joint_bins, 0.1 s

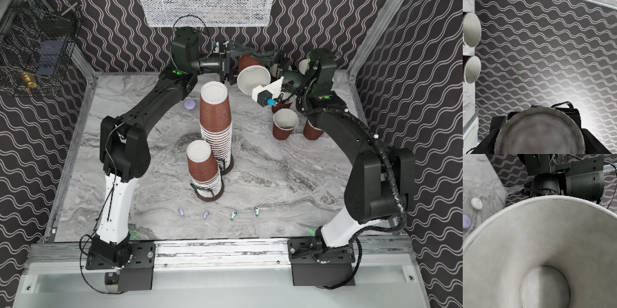R joints 9 99 74 15 -52 -86, 458 -103 307, 48 87 -11, 24 -1 97, 90. L joints -26 136 123 12 63 -101, 495 -93 304, 5 -100 -3, 23 -2 97, 66. Camera -46 -25 830, 43 -1 -90, -2 -100 0

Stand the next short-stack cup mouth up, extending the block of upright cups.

128 128 128 128 128 128 255 128 128 128 128 128 128 178
